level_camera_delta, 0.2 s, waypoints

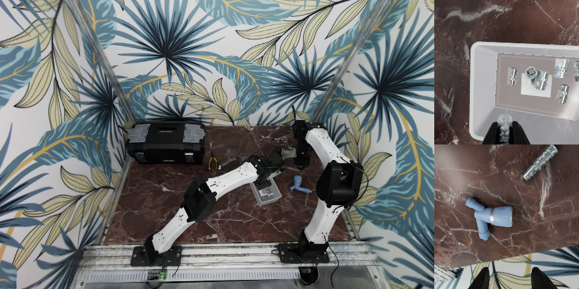R 413 754 454, 25 96 -9, 33 0 94, 38. L 212 796 393, 21 93 29, 34 21 -92, 14. Camera 896, 1 79 61, 100 -1 0

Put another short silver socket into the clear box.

R500500500500500500501 L520512512507501494486
